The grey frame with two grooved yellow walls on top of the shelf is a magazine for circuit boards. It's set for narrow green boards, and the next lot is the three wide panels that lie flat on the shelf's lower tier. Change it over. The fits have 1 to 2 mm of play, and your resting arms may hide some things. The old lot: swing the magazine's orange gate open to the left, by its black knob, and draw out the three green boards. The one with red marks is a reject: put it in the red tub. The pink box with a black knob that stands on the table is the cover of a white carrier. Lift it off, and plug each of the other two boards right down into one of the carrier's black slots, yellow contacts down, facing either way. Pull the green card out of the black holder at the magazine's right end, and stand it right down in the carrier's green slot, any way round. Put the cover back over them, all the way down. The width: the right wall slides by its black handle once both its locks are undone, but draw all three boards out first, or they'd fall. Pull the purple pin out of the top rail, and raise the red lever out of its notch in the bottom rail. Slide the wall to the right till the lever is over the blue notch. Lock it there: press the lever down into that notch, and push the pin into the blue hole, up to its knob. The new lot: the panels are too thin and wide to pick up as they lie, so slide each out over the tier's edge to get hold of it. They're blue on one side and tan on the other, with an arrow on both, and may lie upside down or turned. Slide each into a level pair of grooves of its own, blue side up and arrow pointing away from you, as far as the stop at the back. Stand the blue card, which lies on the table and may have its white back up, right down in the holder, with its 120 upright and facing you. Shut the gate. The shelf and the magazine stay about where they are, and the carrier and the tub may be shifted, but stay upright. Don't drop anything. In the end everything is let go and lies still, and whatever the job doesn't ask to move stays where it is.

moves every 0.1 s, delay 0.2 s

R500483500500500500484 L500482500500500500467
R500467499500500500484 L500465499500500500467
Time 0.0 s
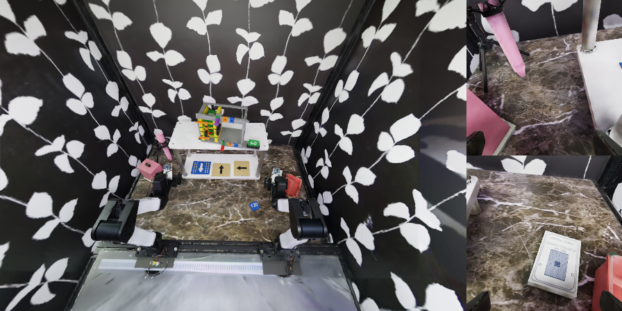C550 R569705379516545588598488488092 L408697383490536593598518504092

R500460491495502500492 L502456494499501503482
R500464482490504500500 L504459489497502505500
R496475473488506500500 L506478484495504508500
R490485468487506500500 L508492482495504510500
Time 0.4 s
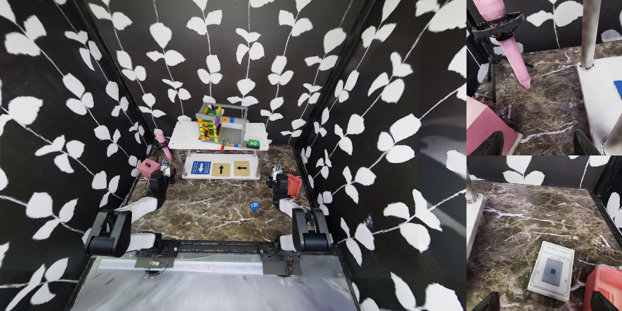C550 R569695378517544588598488487077 L408685382490532594598518504059

R488485468490506499500 L508494484497504510500
R489478473494507499500 L509492483499505511500
R489470476497507499500 L509492480500505512500
R489466478499508500500 L509493478500506513500
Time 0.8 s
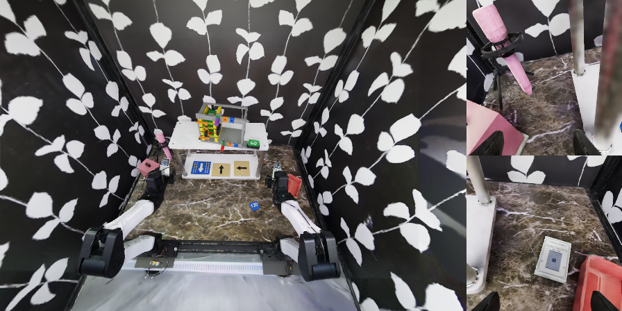C550 R564686371518550585598487487077 L411678378492531595597525500059

R489464479500508500500 L511492478501507514500
R489464479500508500500 L512490479502507515500
R489464480500507500500 L514489479502507516500
R497476485500507500500 L509495485500505513500
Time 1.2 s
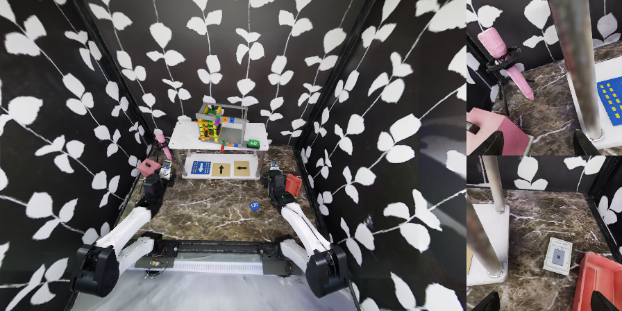C550 R557674365519550585598487485077 L415673372496526596593535495059

R497475486500507500500 L508495486500505513500
R494472485500507499500 L509495486500505513500
R486462485502506500500 L514490483502507515500
R493470490502506500500 L510493487502505511500
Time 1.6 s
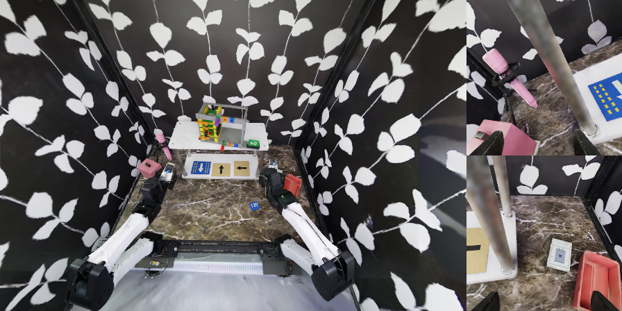C550 R552666361521549584598488483077 L419667367500521598588546490059

R496475490501507499500 L508492489502505512500
R494475489500506499500 L510492490502505513500
R485466488501505499500 L514487487503507515500
R492472491501505500500 L510488490503505511500
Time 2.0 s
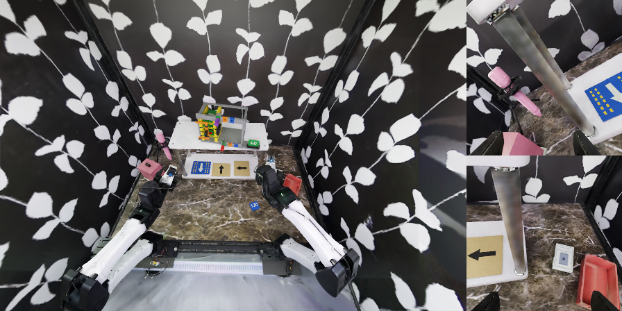C550 R546656359521548585598490482077 L423662363505516599583555487059

R495473492501506499500 L509484492504505511500
R494473492500506499500 L511480493505506512500
R486465492501505499500 L516475491506508514500
R492473493501505499500 L511478493506506510500
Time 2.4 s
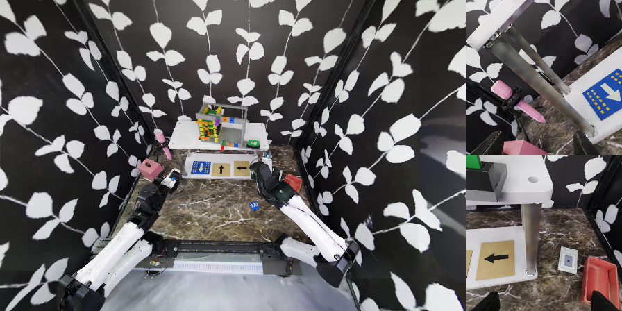C550 R540646357521547586598491481077 L427659360511513599575564484059

R495475493501505499500 L511477494506506511500
R494474493500505498500 L513477494506507512500
R486466495501504499500 L517471492508509513500
R483463498502503500500 L518471493508510513500
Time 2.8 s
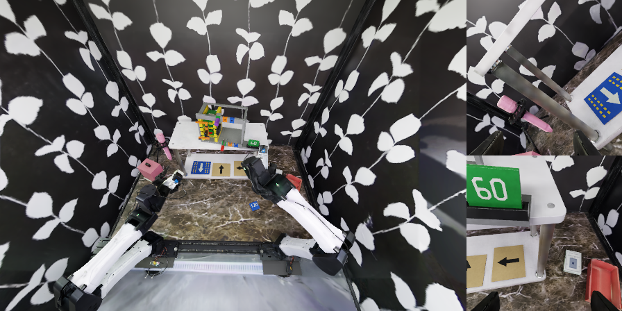C550 R534636356520547586598493481077 L430654358516509598567572482059

R484467500502503501500 L518471493508510513500
R484468501503502502500 L520471494508510514500
R491478500502503500500 L516478495506508511500
R497488508502503500500 L519477497507510513500
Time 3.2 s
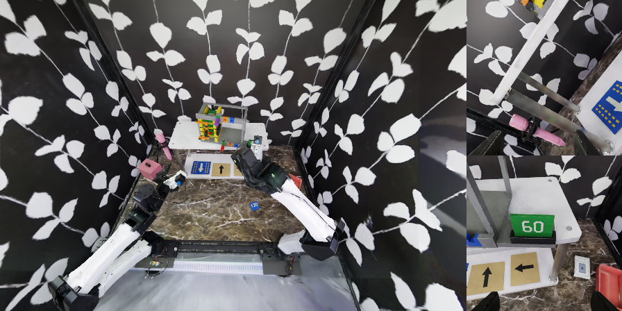C550 R525624357517545588598498482077 L435646356524504597557581483059

R502496517502504499500 L522474498508512516500
R503498516502503499500 L528466499510515519500
R501497512 L531462499511516520500
R499497505 L531464501511517521500
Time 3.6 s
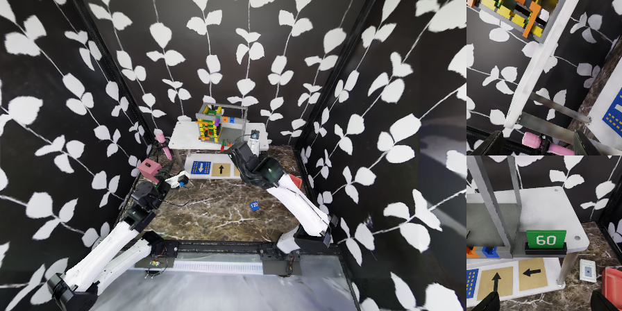C550 R522620360517544588598501481077 L441640355532501595544588484059

R499497503 L531466502511517521500
R500498502 L530469505510517522500
R500499502 L530469507510517522500
L524471510510514519500
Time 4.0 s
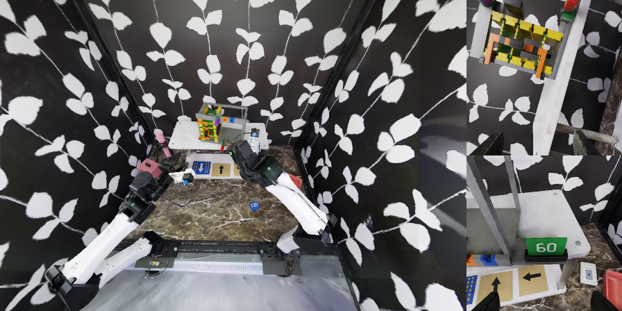C550 R522620361517543589598501480077 L450628357546498589525596489059

L518475511509510515500
L514482510507508512500
L510482506506506509500
L506486502505505506500
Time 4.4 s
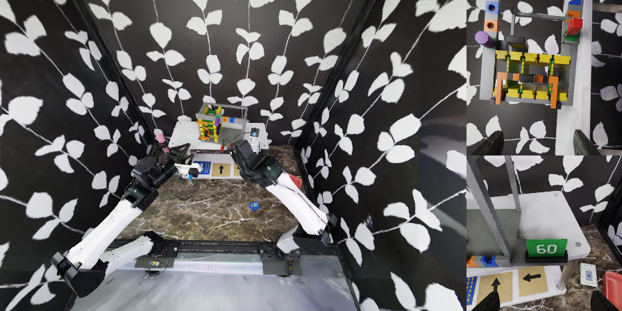C550 R522619362517543589598501480077 L458621362557500582506600495059

L505491504503503504500
L504495506501501503500
L504494508
L503494507
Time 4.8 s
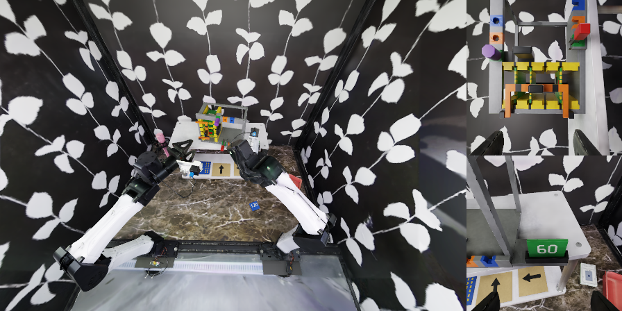C550 R522620362517543589598501480077 L460618364560500580501600499059

L503493507
L503493507
L503492507
L502492504
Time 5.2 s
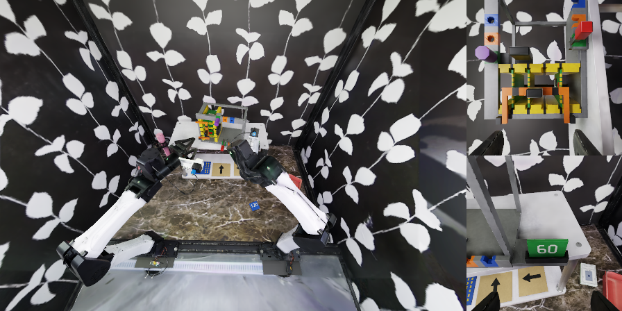C550 R522620362517543589598501480077 L462618367560501580499600499059

L500491501
L499492499
L499492499
L499492499
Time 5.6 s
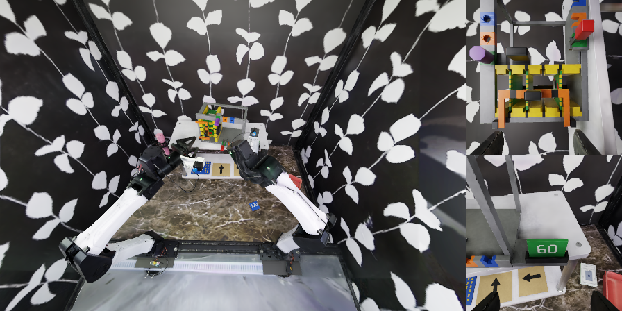C550 R522620362517543589598501480077 L462618368560502580499600498059

L499492499
L499493499
L499495499
L500498500
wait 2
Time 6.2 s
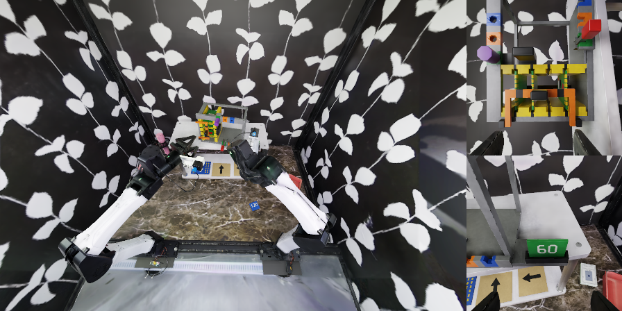C550 R522620362517543589598501480077 L462616368560501580499600500059

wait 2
L509499510500499499500
L516498519
L516499520
L515499518501498499500
L513495514502497499500
